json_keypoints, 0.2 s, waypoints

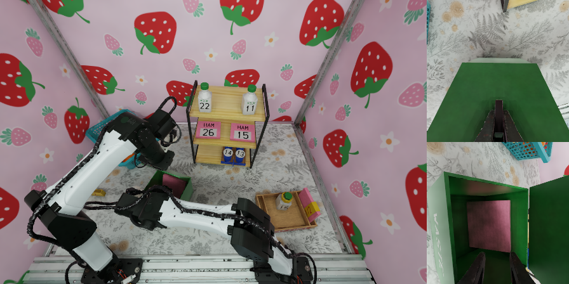R 235 128 148, 73 8 -68, 67 -29 68, 27. L 290 118 239, 16 -6 -99, -36 -93 -1, 9. Camera -52 -59 791, 63 0 -77, -1 -100 0
{"right": {"points": [147.3, 118.3, 229.3, 219.1, 135.0, 131.7, 250.6, 121.1, 163.9]}, "left": {"points": [270.2, 124.1, 357.0, 284.4, 104.2, 238.7, 294.7, 130.8, 238.9]}}

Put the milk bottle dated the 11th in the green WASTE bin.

{"right": {"points": [124.9, 91.8, 269.4, 187.4, 114.5, 166.7, 222.6, 101.9, 196.5]}, "left": {"points": [270.3, 124.2, 357.0, 285.7, 106.9, 238.7, 293.9, 127.8, 238.8]}}
